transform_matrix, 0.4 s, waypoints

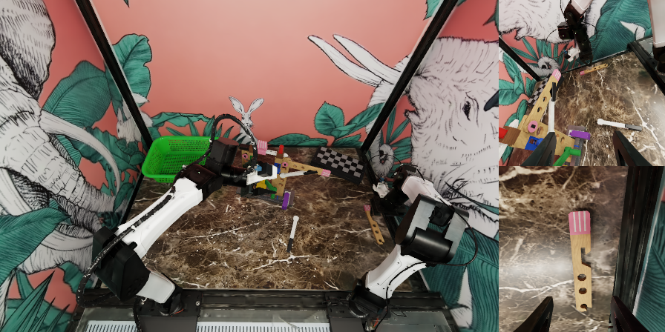R 305 -470 80, 8 -6 -100, -3 -100 6, 56. L 276 -18 323, 9 -92 -39, -94 6 -34, 55. Camera -122 54 879, 64 0 -77, 1 -100 1
right matrix: 0.996 -0.034 0.077 0.305 -0.029 -0.998 -0.063 -0.470 0.079 0.060 -0.995 0.080; gripper: 0.056
left matrix: -0.336 -0.938 0.085 0.276 -0.391 0.056 -0.919 -0.018 0.857 -0.342 -0.386 0.323; gripper: 0.055

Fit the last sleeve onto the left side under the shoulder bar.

right matrix: 1.000 0.002 0.011 0.295 0.002 -1.000 -0.027 -0.472 0.011 0.027 -1.000 0.064
left matrix: -0.346 -0.935 0.073 0.268 -0.377 0.067 -0.924 -0.014 0.859 -0.348 -0.376 0.330; gripper: 0.056
